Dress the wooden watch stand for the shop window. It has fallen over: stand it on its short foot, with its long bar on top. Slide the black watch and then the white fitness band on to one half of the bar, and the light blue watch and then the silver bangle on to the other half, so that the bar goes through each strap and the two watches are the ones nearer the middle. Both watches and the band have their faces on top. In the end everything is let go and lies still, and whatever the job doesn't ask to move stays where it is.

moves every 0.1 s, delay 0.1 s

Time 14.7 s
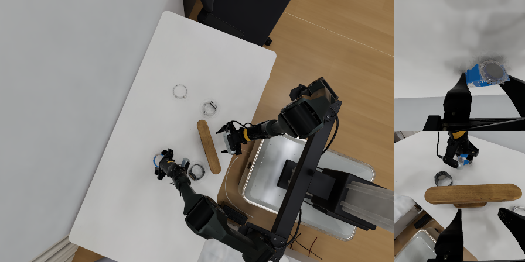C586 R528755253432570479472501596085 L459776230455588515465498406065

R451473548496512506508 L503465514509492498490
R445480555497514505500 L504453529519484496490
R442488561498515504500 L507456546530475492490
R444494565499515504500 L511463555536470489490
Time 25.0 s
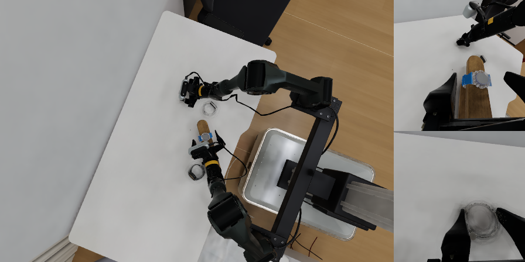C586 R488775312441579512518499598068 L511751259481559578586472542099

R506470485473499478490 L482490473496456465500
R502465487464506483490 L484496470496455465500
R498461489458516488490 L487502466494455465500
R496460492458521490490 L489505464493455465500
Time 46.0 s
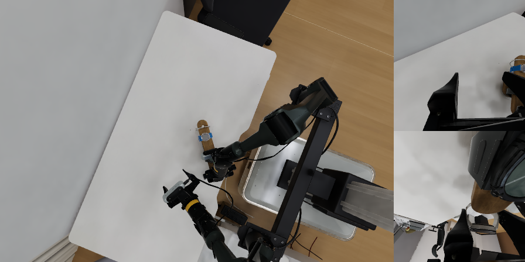C586 R528761212500590456595514528064 L480730215448567552574506567092

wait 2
R499500504
R498500508501500499490
R496500515
R493500522
R490500527
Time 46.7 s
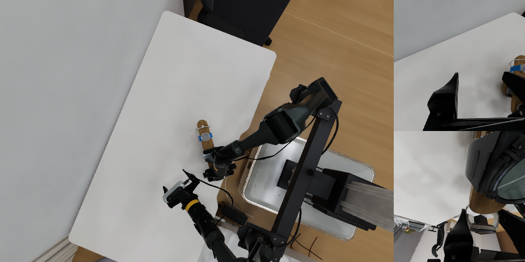C586 R528761214501590456595513528064 L480730215448567552574506567092

R490501530
R491502526
R493503522
R495505514
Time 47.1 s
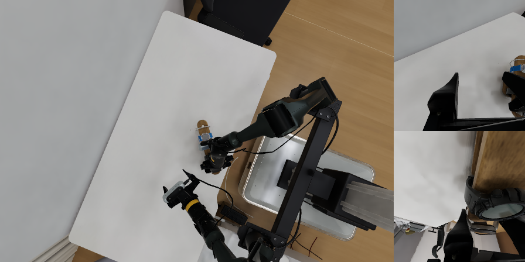C586 R525761223501590457595513528064 L480730215448567552574506567092

R497506508
R499505503
R500505502
R500505503
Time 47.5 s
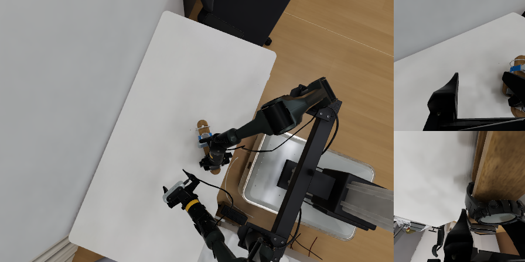C586 R524761225500590456595514529064 L480730215448567552574506567092

R500505503
R500505503
R500505503
R500504502
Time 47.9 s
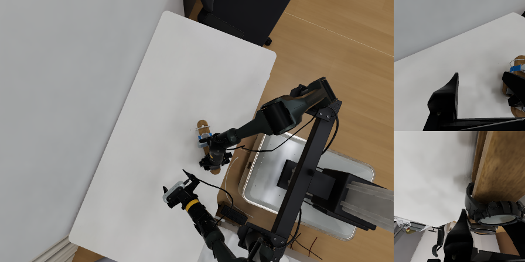C586 R524762225500590456595513529064 L480730215448567552574506567092

R500502501
hold
hold
R500501501501500500526
R500501500501500500526
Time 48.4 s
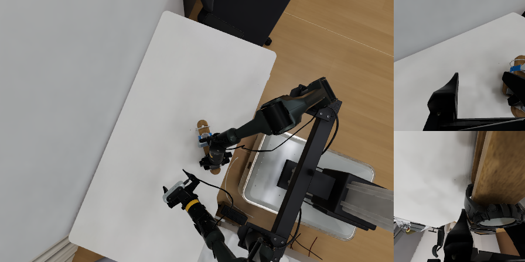C586 R524762225501590456595513529066 L480730215448567552574506567092

R500501500500501500521
hold
hold
hold
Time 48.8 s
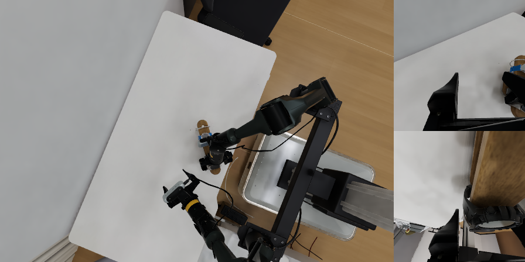C586 R524763225501590457595512529089 L480730215448567552574506567092

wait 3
R500487500
R500475500
R504458505499500502500
R510446510499500503500
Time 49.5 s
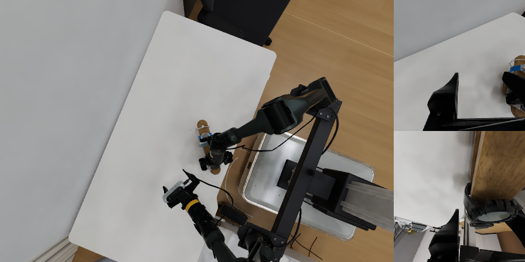C586 R524759225500590456595513527089 L480730215448567552574506567092

R517450516499500503500
R520458519499501504500
R519472518499501503500
R515481515499500503500
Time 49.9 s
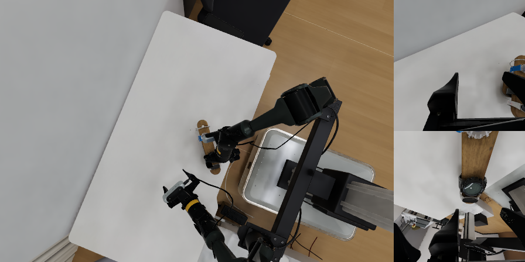C586 R529743230496589455595517525089 L480730215448567552574506567092

R507488508
R501492504
R498495501
R497496501
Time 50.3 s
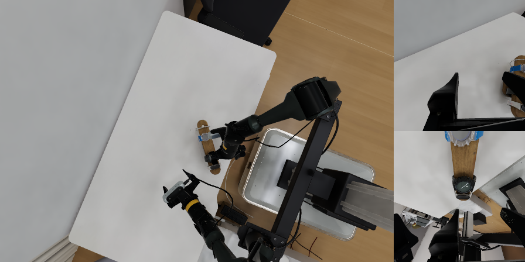C586 R533740233496589455595517525089 L480730215448567552574506567092

R497497501
R498497500
R498497500
R499498500
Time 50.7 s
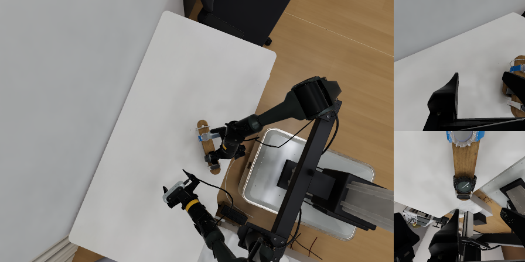C586 R532740233495589455595518525089 L480730215448567552574506567092

hold
hold
hold
hold
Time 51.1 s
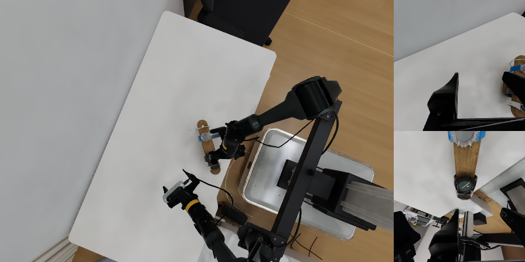C586 R532739233494589454595519525089 L480730215448567552574506567092

hold
hold
hold
hold
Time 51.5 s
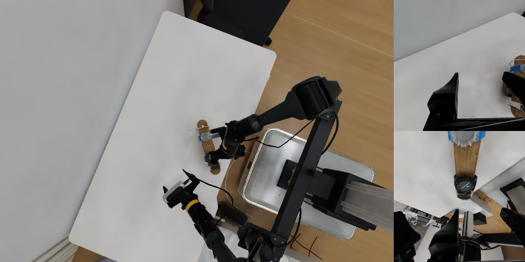C586 R532739233494589454595519525089 L480730215448567552574506567092

hold
hold
hold
hold
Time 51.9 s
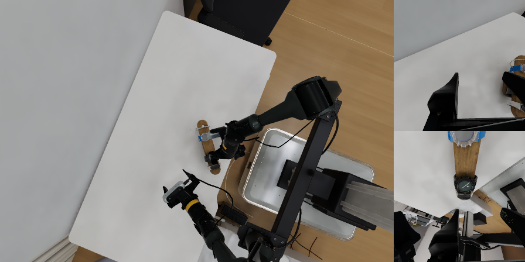C586 R532739233495589454595519525089 L480730215448567552574506567092

done
